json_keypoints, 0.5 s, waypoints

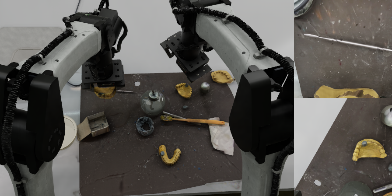R 436 -99 115, 18 5 -98, -81 -56 -17, 91. L 394 122 79, 8 6 -100, 10 -99 -5, 64. Camera -16 7 702, 51 -1 -86, -1 -100 0
{"right": {"points": [414.2, -104.1, 233.3, 480.7, -67.8, 125.0, 390.7, -129.3, 105.7]}, "left": {"points": [385.1, 114.6, 198.0, 398.3, 79.7, 76.4, 390.0, 163.3, 80.6]}}

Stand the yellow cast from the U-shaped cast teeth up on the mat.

{"right": {"points": [424.3, -101.6, 215.3, 474.8, -83.7, 94.3, 377.6, -138.5, 97.1]}, "left": {"points": [394.5, 115.1, 162.4, 416.3, 92.3, 40.1, 410.3, 170.3, 49.9]}}
